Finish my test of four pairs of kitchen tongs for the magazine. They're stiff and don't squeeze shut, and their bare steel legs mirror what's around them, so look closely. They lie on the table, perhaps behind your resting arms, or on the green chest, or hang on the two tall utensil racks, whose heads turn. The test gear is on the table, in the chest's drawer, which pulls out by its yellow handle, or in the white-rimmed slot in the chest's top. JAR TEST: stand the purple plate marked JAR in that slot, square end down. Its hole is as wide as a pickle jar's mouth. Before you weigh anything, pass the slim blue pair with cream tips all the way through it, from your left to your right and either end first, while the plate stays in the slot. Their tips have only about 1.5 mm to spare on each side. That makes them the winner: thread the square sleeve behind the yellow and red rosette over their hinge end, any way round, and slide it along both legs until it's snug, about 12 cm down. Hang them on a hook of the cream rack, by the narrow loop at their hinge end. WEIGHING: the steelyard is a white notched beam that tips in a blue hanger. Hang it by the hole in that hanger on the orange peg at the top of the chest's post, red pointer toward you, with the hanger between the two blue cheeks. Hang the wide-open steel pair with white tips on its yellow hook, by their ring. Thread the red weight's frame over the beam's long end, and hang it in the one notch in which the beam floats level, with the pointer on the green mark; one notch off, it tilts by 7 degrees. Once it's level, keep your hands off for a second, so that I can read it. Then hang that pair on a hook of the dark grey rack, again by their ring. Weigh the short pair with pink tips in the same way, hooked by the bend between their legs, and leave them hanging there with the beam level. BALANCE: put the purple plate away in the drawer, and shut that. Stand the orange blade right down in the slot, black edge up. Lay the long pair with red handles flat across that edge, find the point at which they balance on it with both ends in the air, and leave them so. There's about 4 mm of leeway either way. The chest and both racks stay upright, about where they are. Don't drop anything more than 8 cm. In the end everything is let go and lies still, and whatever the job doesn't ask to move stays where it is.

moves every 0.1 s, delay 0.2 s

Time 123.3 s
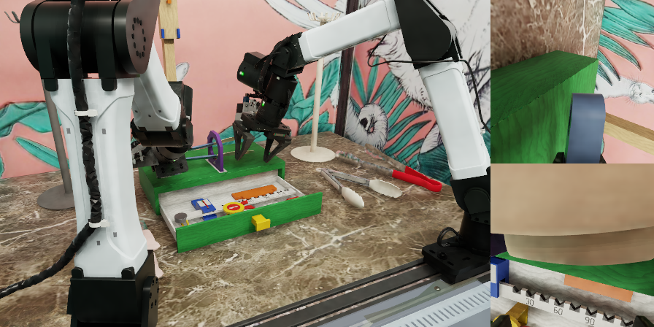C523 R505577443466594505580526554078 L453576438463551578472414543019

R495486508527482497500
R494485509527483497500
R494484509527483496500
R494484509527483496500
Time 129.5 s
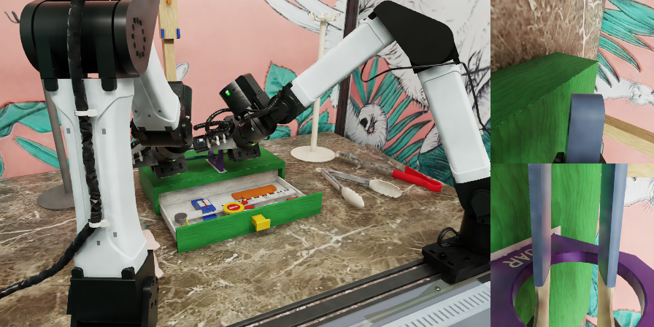C523 R490575457461554574478416549039 L453576438463551577471414543019

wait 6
L501500500500501500530
L500500500500500500530
L503497494500500500524
L504494487
R500501498 L506491482
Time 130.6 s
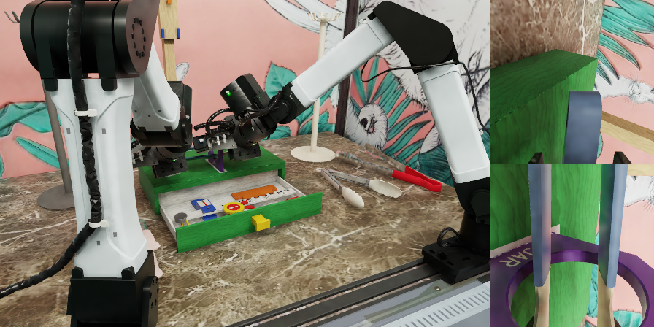C523 R490575458461554574477416549039 L453576439464551578471414542047

R500501498 L506490476
R500501498 L504496472497497500500
R500501498 L502502472495496500500
R500500498 L500506474494496501500
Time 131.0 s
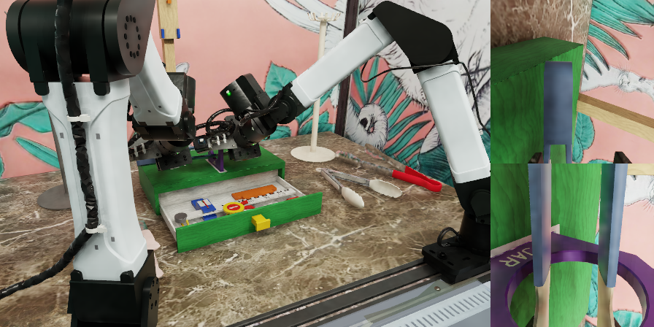C523 R490575458461554575478416549039 L457569437466547581472412539047

R500501498 L499508476494496501500
L498509477494496501500
L497509478494496501500
L497508479495496501500
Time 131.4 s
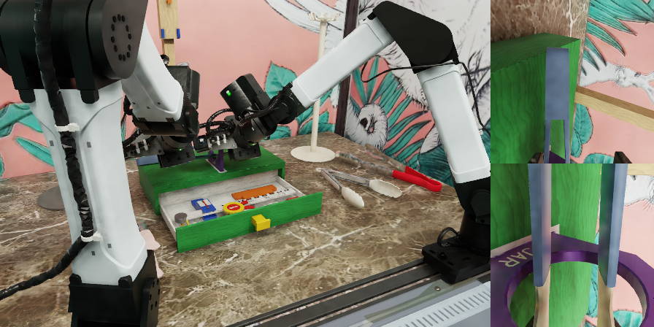C523 R490575458461554575478416549039 L459567433466548581472413539047

L497508479495496501500
L497509481495496501500
L496511484495496501500
L495512486495496501500
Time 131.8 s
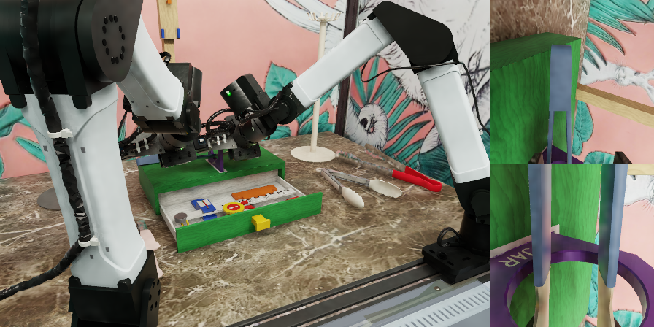C523 R490575458461554575478416549039 L460565431466548581472413540047

L494512486495496501500
L494512486495496501500
L495512487496496501500
L496509489496497501500
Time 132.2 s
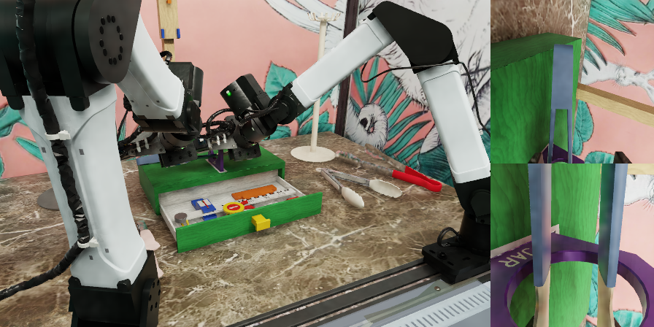C523 R490575458461554575478416550039 L460566430466548581471413540047

L497505493
L498501497
hold
hold
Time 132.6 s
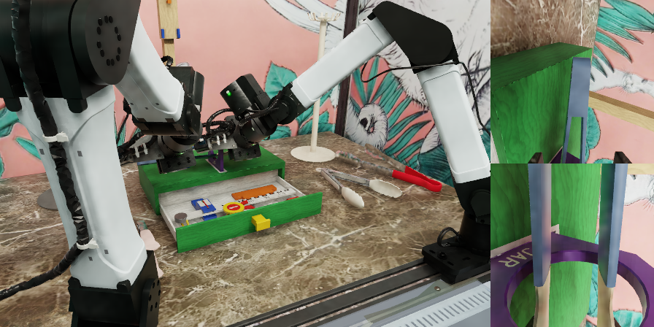C523 R490575458461554575478416550039 L459568427463551578471414543047

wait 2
R503499500
R504498499501500501490
R506498499
R508497497
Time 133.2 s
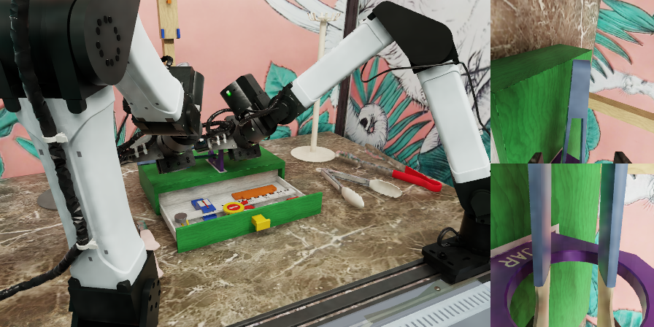C523 R490575458461554575479416549039 L459568427463551578471414543047

R508496497501499500490
R509495496
R509494498501498500490
R510493500
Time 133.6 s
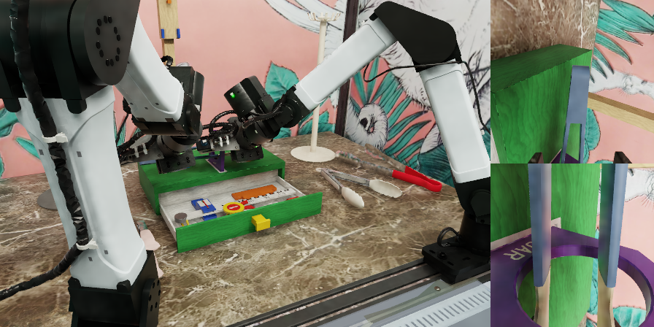C523 R492576458461552576480415548039 L459568427463551578471414543047

R511493503
R511493505
R512493507
R511492507501497499490
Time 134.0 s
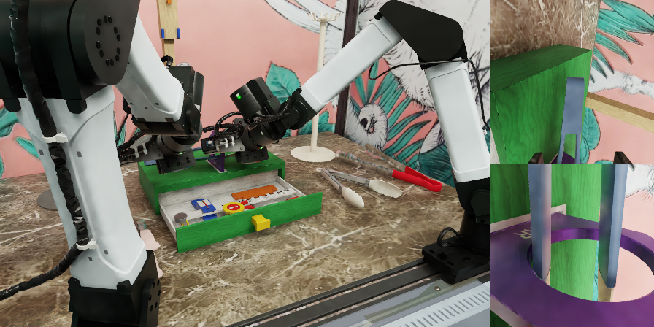C523 R495576457461552576481415548039 L459568427463551578471414543047

R512492507501497499490
R512492507501497499490
R513491507501497500490
R514491508501497500490
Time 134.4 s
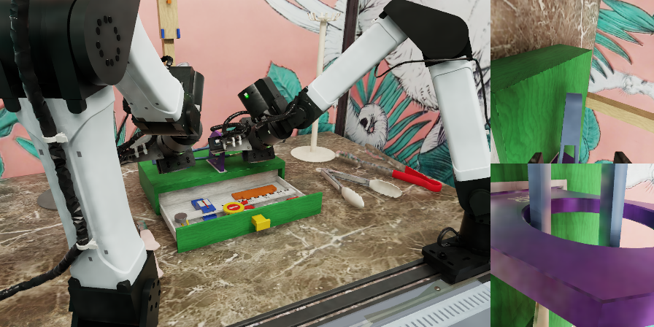C523 R499576459461552576481415549039 L459568427463551578471414543047

R514491508502496500490
R514490508502496500490
R514490509502496500490
R514489509502496500490
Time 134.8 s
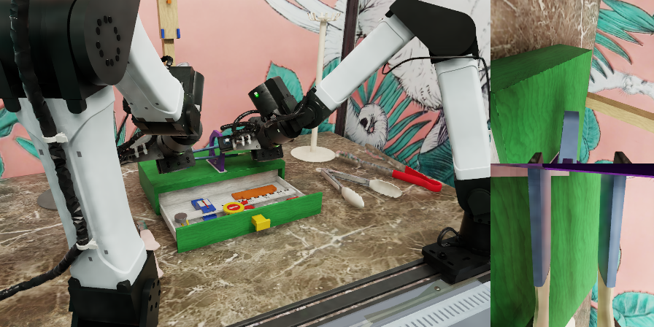C523 R504577462462552576481415549039 L459568427463551578471414543047

R516489510502496500490
R518488511502496500490
R519488512502496500490
R519487512503496500490
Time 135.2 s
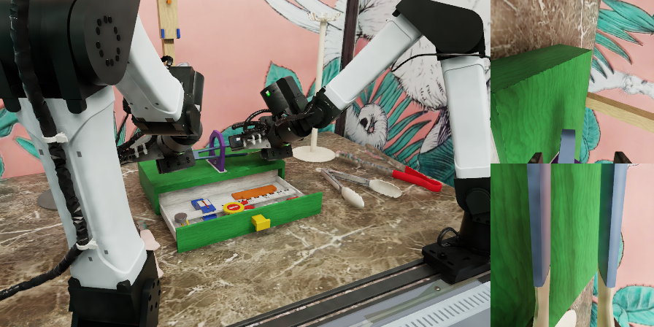C523 R510577465462553576481415550039 L459568427463551578471414543047

R521487514503495500490
R524486515503495501490
R526485517504495501490
R526484517504495501490
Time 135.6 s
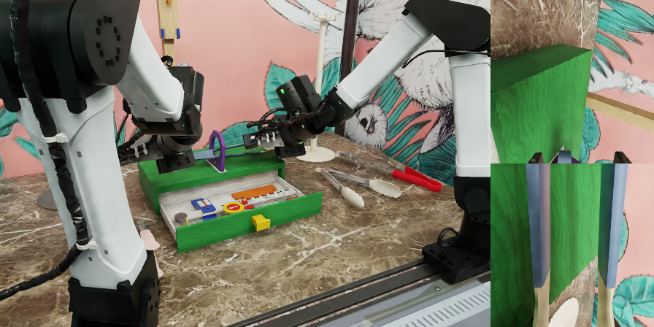C523 R519578469463554575481416551039 L459568427463551578471414543047

R520481516505494502490
R516480514505494502490
R510480511505493503490
R503480507506494503490
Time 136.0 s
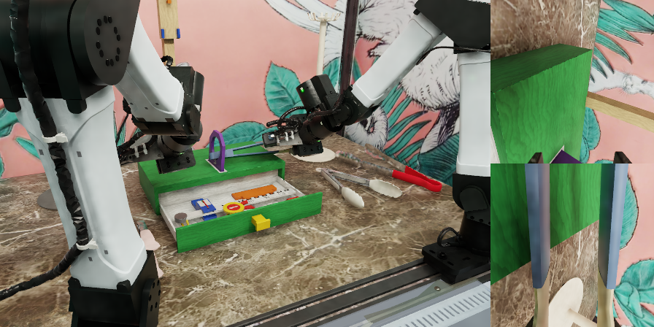C523 R530579474465556575480417553039 L459568427463551578471414543047

R501480506506494503490
R500479506506494503490
R502479507506494503490
R500476508506495504490
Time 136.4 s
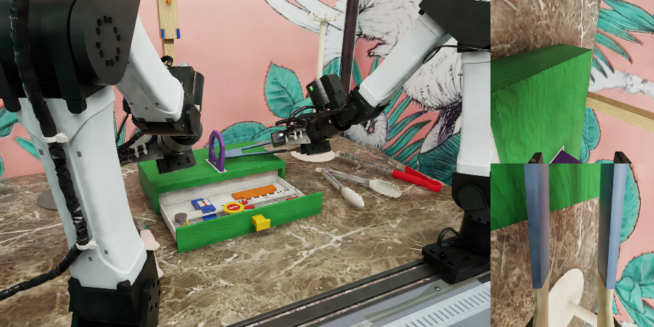C523 R535580476465556575479417552039 L459568427463551578471414543047

R500476508506495504490
R499476508506495505490
R499476508506496505490
R497476506506496505490
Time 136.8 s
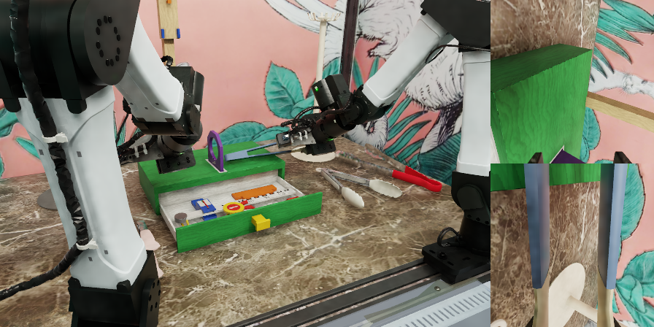C523 R538580477465557574477418552039 L459568427463551578471414543047

R494476505506496505490
R493476504506495505490
R493476504506496505490
R493476504506496505490
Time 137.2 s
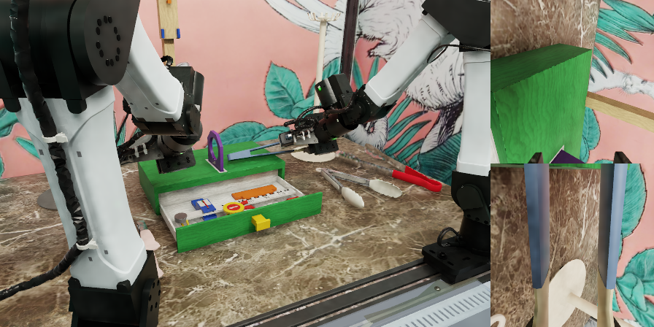C523 R540580478465557574477418552039 L459568427463551578471414543047

R492476504506496505490
R493478504506496505490
R494483504505497504490
R495489503503499503490
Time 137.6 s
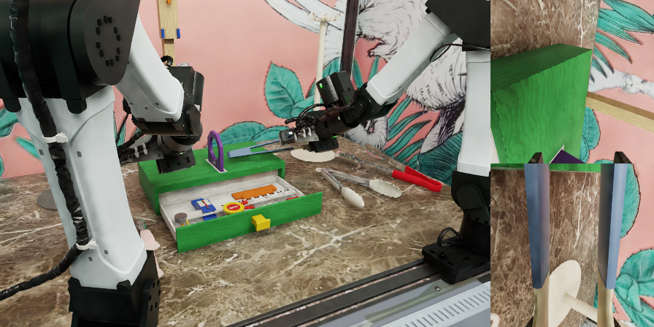C523 R539578478463555575477417550039 L459568427463551578471414543047

R497495502
R498497501
R498497501
R499498501
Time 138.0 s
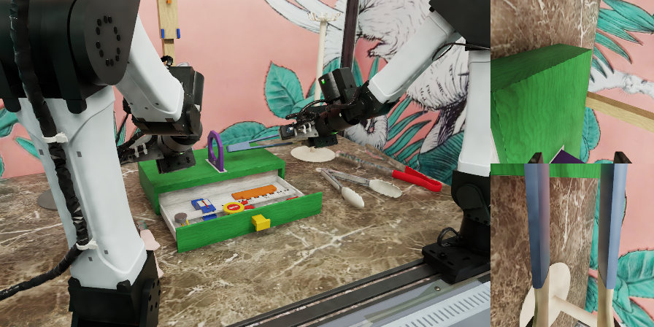C523 R538575479460552575478415548039 L459568427463551578471414543047

R499498501
R499498501
R499498501
R499498501
R499498501
R500498501
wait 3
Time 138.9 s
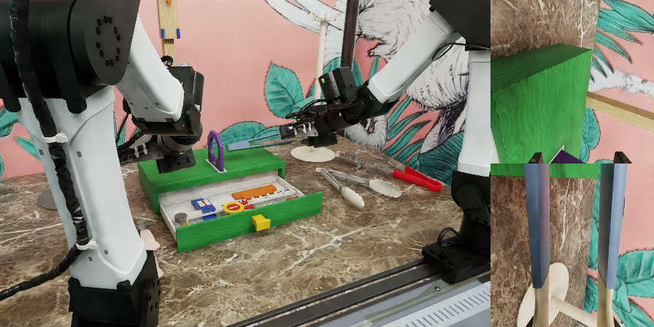C523 R538574479460552576479414547039 L459568427463551578471414543047

R509494494494503504490 L506500502497506503506
R518488487488506508490 L512499504493513507506
R522483478483507511490 L517498506490518510500
R523486472479507512490 L520497507489521512500
R520495466474506512490 L521494508489522513500
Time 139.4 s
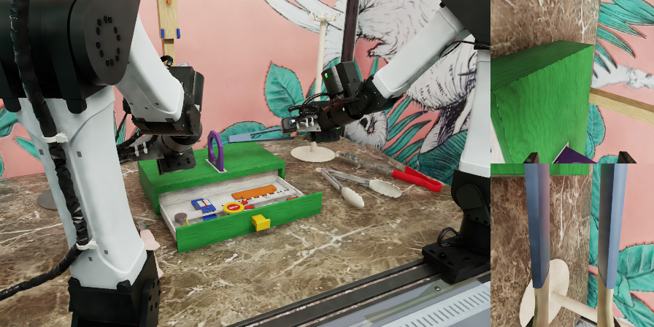C523 R540570478460552575486415551039 L460569427466552578477415547053

R519501462471506512490 L522495507488523513500
R519502460470506512490 L522497506487523514500
R519500458470506513490 L522498504487524514500
R519498457470506513490 L522500502487524514500
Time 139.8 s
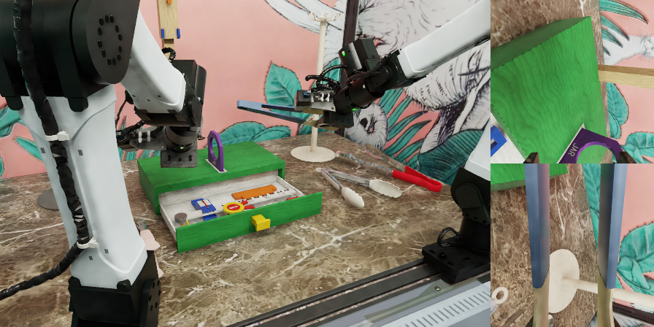C523 R547560471457557570503424565039 L465568429476557578497419558053

R518498457470506513490 L521500501488524513500
R518497456470505513490 L521499501488524513500
R518497455470505513490 L521499501488525513500
R517497454469505513490 L520499501489525513500
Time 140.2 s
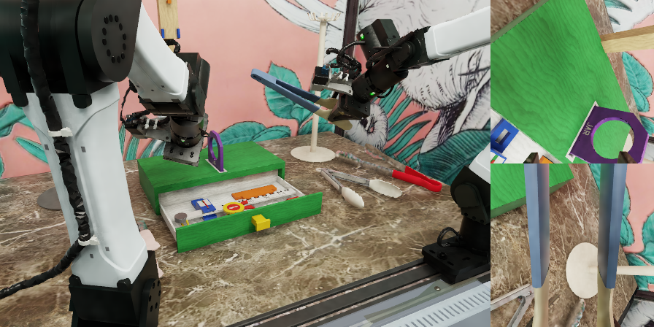C523 R553553461453564561519440578039 L470568430485563576520427565053

R516496453469505514490 L520500499489525513500
R515495452469504514490 L519501498489525513500
R515495451469504515490 L519500497489525513500
R513494451469503515490 L518500497490526512500
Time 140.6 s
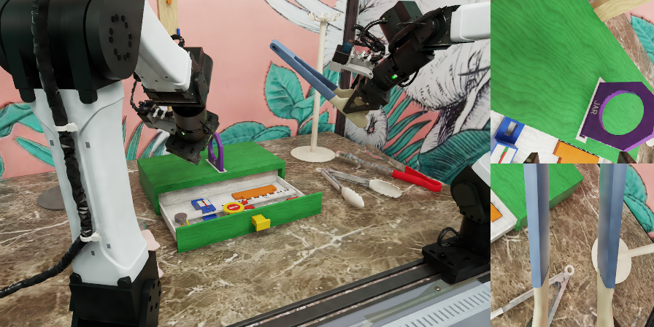C523 R560547452447568551534462586039 L475569431495570571544438565053

R512494451470503515490 L517501496490526512500
R509494451470503515490 L517502495490526512500
R507493450471502515490 L516502494490526512500
R502498461477500512490 L516501493490526511500
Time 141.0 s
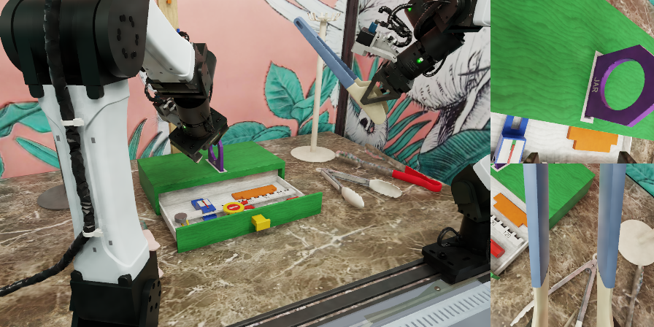C523 R566540442441569542546486588039 L480569431503576565565450557053

R497503471482498508490 L515501492491526511500
R494508480487496505490 L515501491491527511500
R495508486489496503490 L515502490491527511500
R495507489492496503490 L514502490491527510500
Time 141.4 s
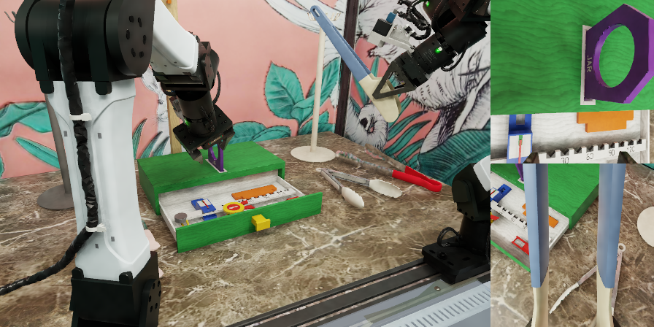C523 R569537434436569535550503586039 L483571430509582556582462543053

R495506490492496503490 L513502490491527510500
R496505492494497502490 L512502489491527509500
R498504495496498501490 L512502488491527509500
R499502497 L512503487491527509500
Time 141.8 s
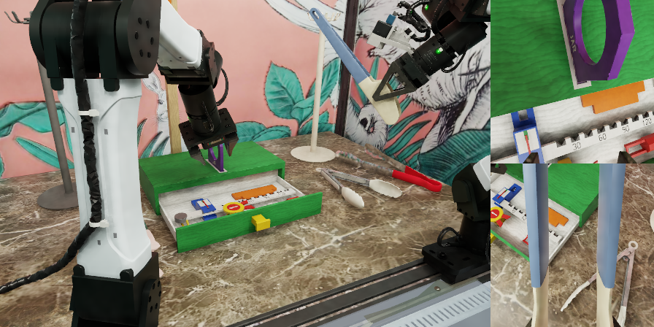C523 R568538432434569530549509587039 L486572429513587547594474523053

R500502499 L511503486491528508500
L510503485491528508500
L510502485491528508500
L509502484491528507500
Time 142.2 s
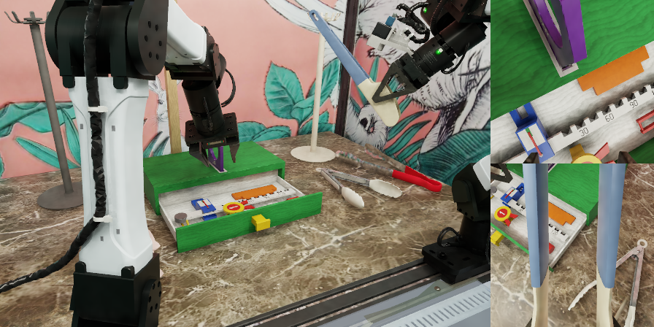C523 R567539431433569527548512587039 L488574427516592536599483500053

L509502484491528507500
L508503482490527507500
L508502482490527506500
L508502482490528506500
